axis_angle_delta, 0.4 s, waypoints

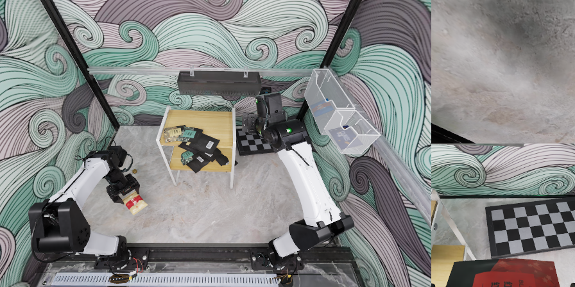R 382 -223 401, 83 -5 -55, -4 -100 3, 83. L 211 301 117, -10 -9 -99, 66 -76 0, 59. Camera -133 -61 873, 65 0 -76, 0 -100 0

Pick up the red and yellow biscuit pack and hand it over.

right position: 6.8 -6.1 -3.4; rotation: 0.74 -0.67 -0.01 2.2; gripper: 8.1
left position: -5.1 -11.3 0.2; rotation: -0.07 0.15 0.99 10.6; gripper: 5.6
